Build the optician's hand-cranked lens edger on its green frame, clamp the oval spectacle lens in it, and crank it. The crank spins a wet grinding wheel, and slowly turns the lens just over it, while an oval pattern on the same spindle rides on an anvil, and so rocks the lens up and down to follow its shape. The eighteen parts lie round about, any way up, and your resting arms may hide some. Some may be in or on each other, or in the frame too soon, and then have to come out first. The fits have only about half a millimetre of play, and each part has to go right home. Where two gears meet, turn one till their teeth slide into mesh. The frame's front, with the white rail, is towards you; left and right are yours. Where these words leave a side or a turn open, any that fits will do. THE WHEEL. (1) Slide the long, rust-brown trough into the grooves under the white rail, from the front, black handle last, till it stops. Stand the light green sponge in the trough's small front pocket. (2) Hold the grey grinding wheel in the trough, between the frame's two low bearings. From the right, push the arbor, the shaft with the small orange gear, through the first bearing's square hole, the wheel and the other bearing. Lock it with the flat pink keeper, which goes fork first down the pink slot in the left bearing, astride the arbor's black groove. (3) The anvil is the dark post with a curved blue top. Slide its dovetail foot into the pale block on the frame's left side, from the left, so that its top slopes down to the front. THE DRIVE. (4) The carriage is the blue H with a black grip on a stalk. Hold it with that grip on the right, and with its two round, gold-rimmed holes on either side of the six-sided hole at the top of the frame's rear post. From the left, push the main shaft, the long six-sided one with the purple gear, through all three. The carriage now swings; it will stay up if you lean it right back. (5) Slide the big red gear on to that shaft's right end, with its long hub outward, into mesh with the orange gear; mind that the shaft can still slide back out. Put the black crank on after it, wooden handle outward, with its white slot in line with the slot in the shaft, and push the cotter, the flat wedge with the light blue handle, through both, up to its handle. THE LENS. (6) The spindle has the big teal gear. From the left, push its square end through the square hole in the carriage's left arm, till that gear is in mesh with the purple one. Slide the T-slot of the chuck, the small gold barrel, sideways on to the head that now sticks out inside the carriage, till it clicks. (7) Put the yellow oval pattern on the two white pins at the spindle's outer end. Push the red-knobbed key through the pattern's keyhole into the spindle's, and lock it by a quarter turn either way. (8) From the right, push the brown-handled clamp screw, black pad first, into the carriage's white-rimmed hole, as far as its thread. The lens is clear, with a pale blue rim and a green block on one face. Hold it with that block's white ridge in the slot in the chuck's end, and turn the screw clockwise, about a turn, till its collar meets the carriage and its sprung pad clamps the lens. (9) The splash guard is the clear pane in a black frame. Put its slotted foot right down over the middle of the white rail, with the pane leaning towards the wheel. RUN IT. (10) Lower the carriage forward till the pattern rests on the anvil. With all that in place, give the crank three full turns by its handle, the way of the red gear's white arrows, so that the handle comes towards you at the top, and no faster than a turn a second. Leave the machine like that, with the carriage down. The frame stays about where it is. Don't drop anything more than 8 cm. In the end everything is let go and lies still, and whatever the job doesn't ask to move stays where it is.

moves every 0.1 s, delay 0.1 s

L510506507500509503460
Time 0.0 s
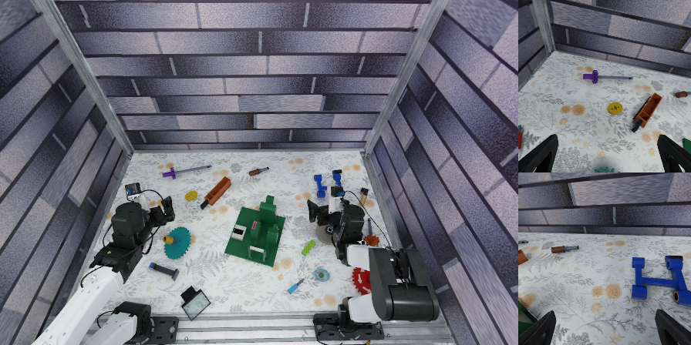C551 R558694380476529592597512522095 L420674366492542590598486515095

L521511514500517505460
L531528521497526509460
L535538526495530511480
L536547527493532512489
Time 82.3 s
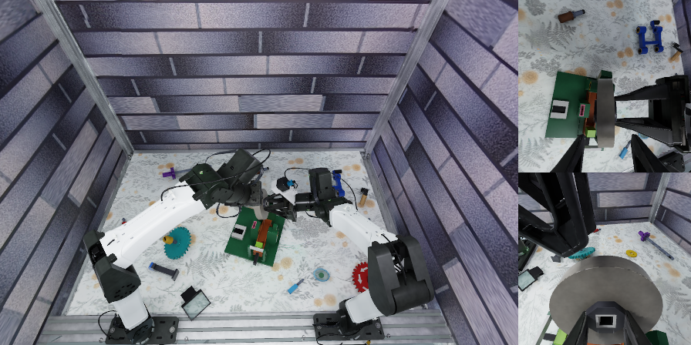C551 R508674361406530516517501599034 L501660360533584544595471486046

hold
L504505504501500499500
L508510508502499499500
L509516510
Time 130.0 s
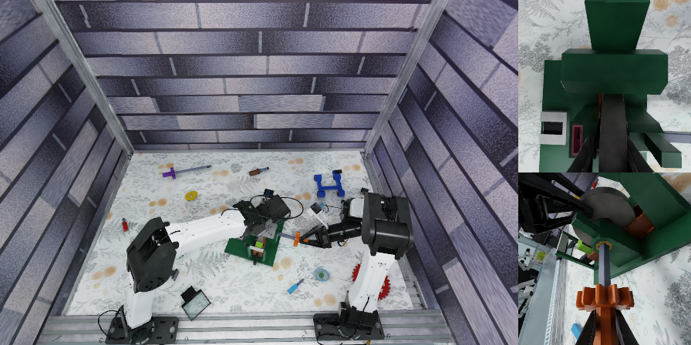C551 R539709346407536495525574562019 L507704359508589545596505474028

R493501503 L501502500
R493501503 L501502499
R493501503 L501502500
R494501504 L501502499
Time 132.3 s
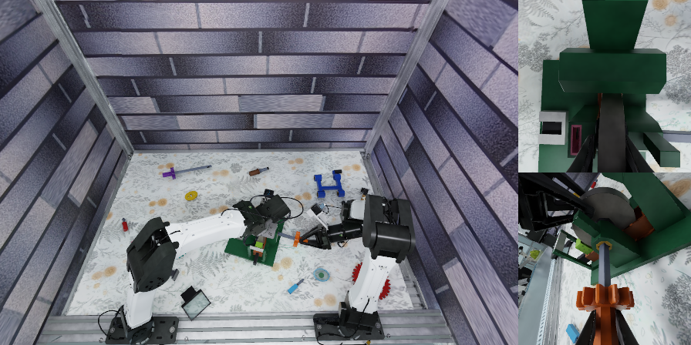C551 R539709346408538498527568568019 L508704359509589545596504473028

R496500504513500497490
R496499502510499498490
R495497501500499502490
R494496499492499505490
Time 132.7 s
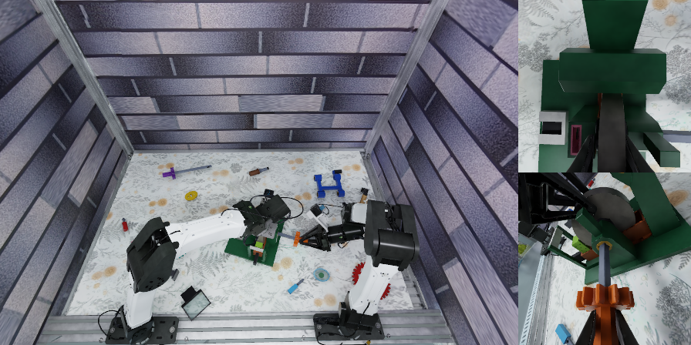C551 R539709346409542502529560574019 L508704359509589545596504473028

R493496500488499506490
R493496500485500507490
R492496500485500508490
R500500500500500500490
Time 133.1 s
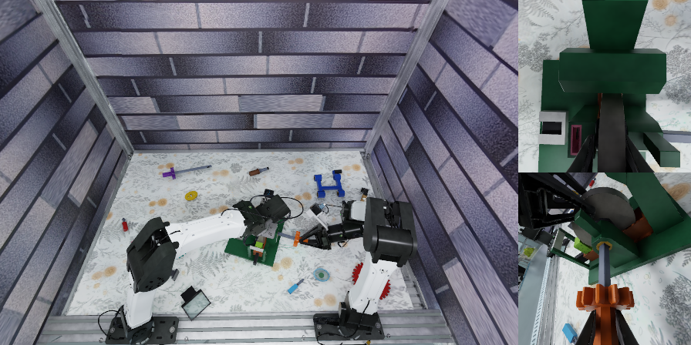C551 R539709346408539498528568568019 L508704359509589545596504473028

R500500500500500500490
hold
hold
hold
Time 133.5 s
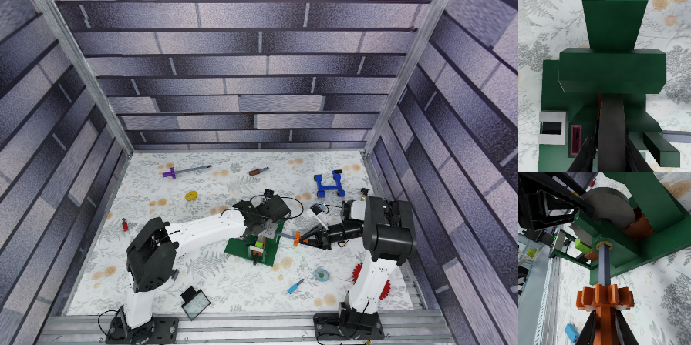C551 R539709346408539498528568568019 L508704359509589545596504473028

R499498499494500504490
R499496499489500507490
R497496500486500508490
R495497501484500508490
R496499503487500507490
R496501504489500506490
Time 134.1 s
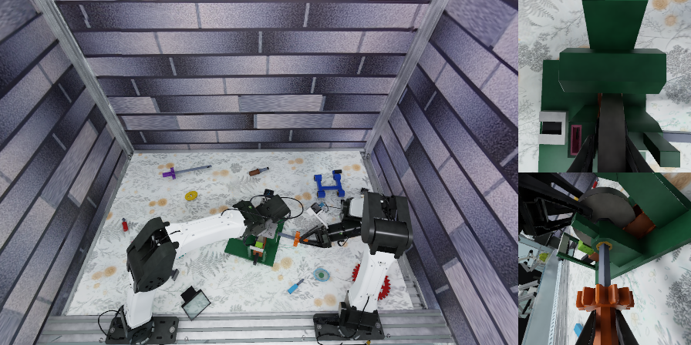C551 R539709346407535492524578558019 L508704359509589545596504473028

R497502505499501503490
R497504507507501500490
R498504506513500499490
R498504506516500497490
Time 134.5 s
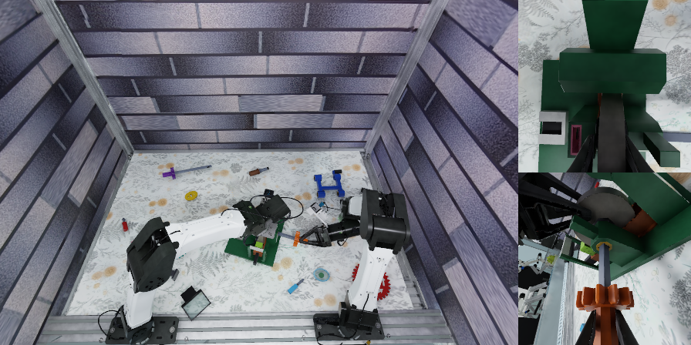C551 R539709346406534492523579557019 L508704359508589545596504473028

R498503507518500496490
R497503507519500496490
R496501506517499496490
R495500504515499497490
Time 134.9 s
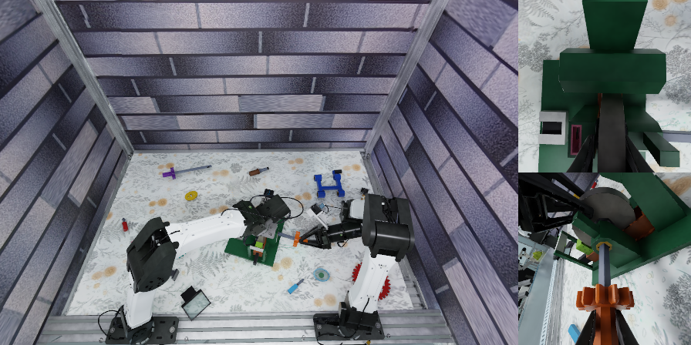C551 R539709346408538498527569568019 L508704359508589545596504473028

R495498502506499500490
R495497500498499503490
R495498502494499504490
R495499505491500505490
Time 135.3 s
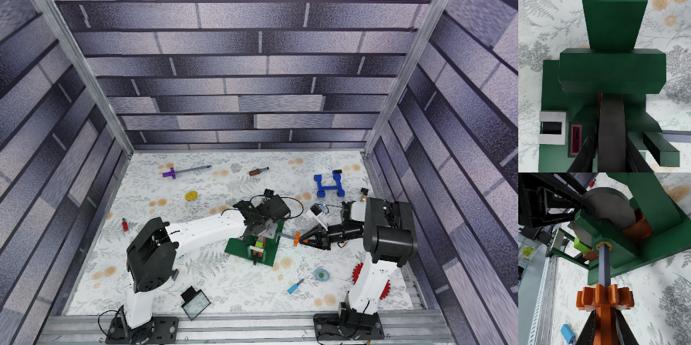C551 R539709346408540499528566570019 L508704359508589545596504473028

R495500504493500505490
R494500504496500504490
R495500504499500504490
R496500504499500503490
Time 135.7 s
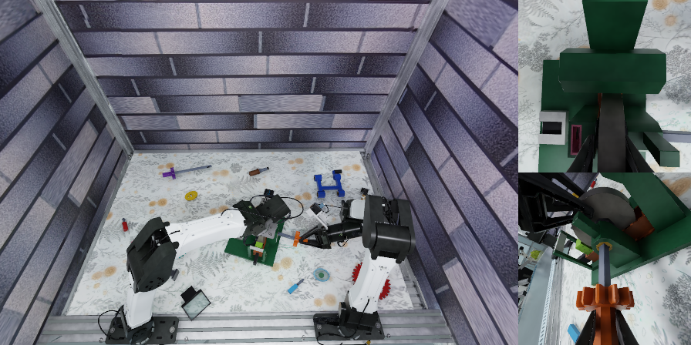C551 R539709346408538497527570566019 L508704359508589545596504473028

R500500500500500500490
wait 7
R500499500495499504490
R499497499489498507490
R498498502486499507490
R497498503486500506490
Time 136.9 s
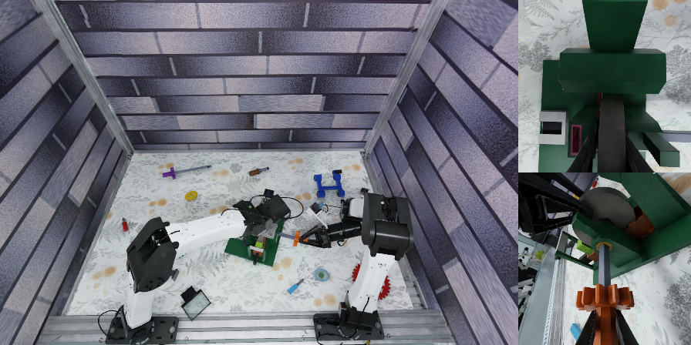C551 R539709347407535493524576561019 L508704359508589545596504473028

R497498503492501503490
R497499504495502502490
R497501505503502501490
R497502505509503500490
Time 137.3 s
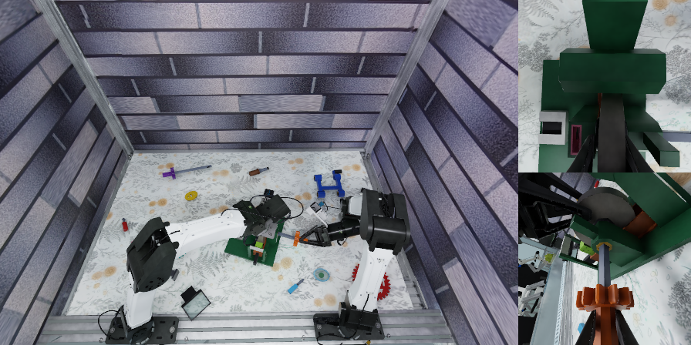C551 R539709347406534491523579557019 L508704359508589545596504473028

R497503505513502499490
R498503505517501498490
R498503506516499498490
R498503506515499498490
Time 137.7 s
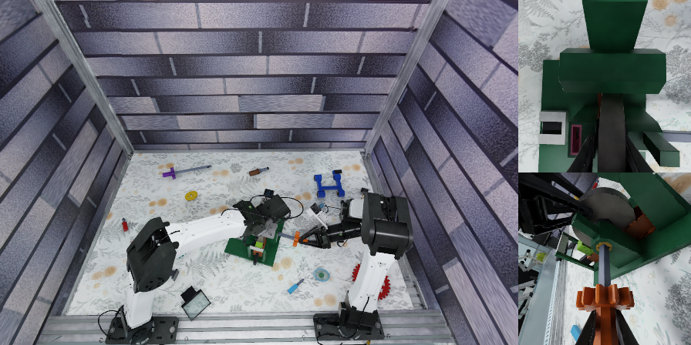C551 R539709346407536496525572565019 L508704359508589545596504473028

R497501505513498497490
R496499504513498496490
R495497503505498498490
R494495501497499500490
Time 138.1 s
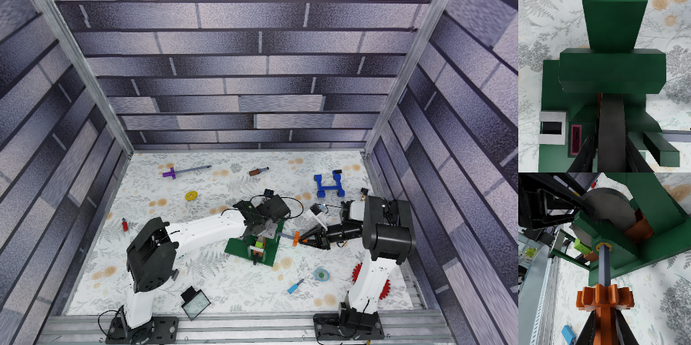C551 R538709346408540499527565571019 L508704359508589545596504473028

R495497502493500503490
R495499503492500505490
R496499503494500505490
R496500503496500504490
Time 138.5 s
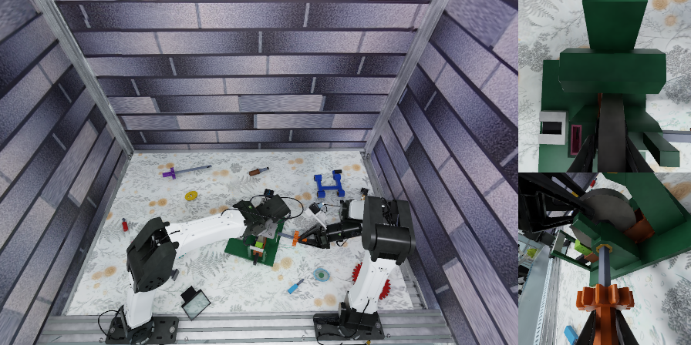C551 R538709347408538496526570567019 L508704359508589545596504473028

R496499503499500503490
R495499503
R500500500500500500490
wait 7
R497500502
R495500503
R494500504
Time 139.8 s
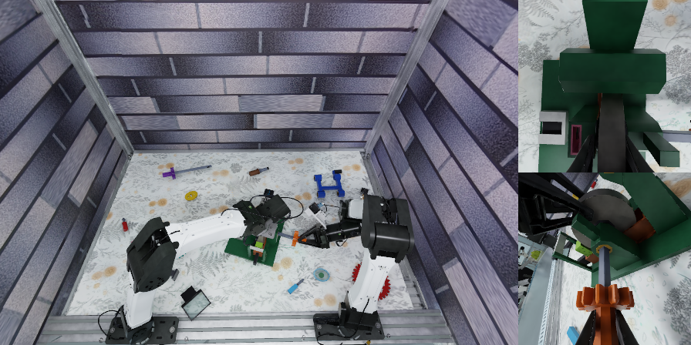C551 R538709347408538496526571565019 L508704359508589545596504473028

R493500504
R492500505
R491501505
R490501506
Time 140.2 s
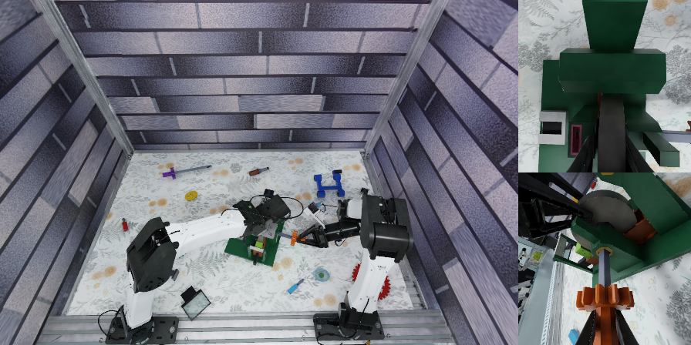C551 R537709347408538496527572564019 L508704359508589545596504473028

R488501506
R487501507
R500500500500500500490
R500500500
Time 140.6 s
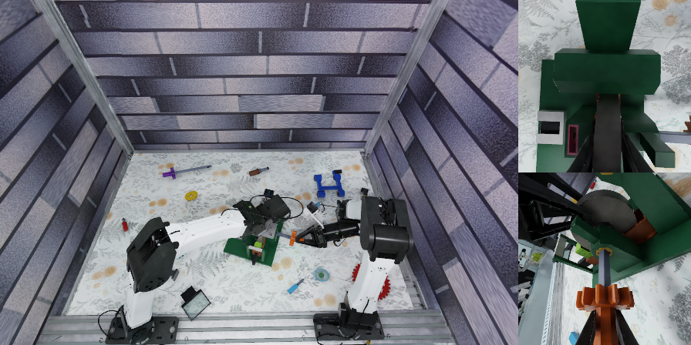C551 R535709347408538496527572564019 L508704359508589545596504473028

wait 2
R498500501
R496500503
R494500504
R492500505
R491501505
R489501506
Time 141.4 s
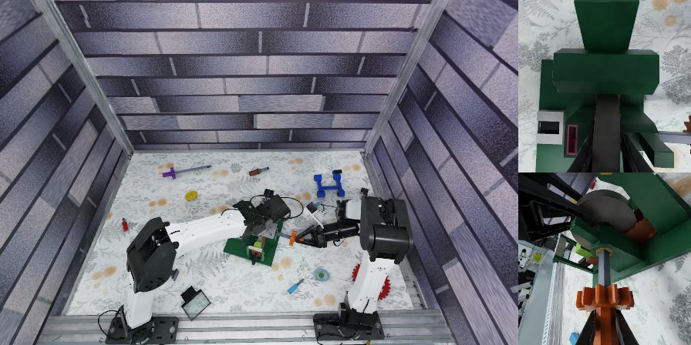C551 R535709347408538496527573563019 L508704359508589545596504473028

R488501507
R500500500500500500490
R500500500
hold
